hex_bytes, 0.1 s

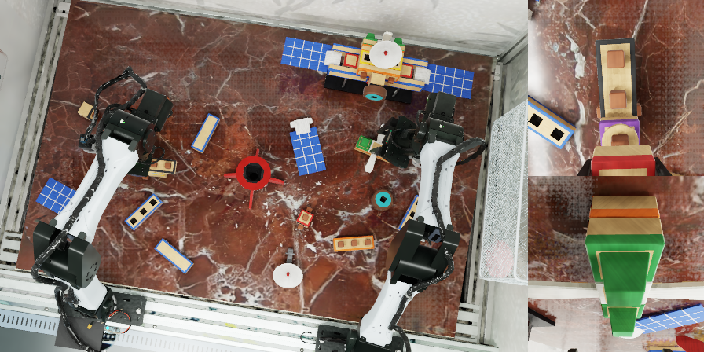R 268 1287 307, -46 87 20, -39 1 -92, 47. L -287 1219 257, -26 96 4, 13 0 99, 30. Camera 1361, 0 98 17, 100 0 0

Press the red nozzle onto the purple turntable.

8008008008008008007EE7ED803826800800800FFF
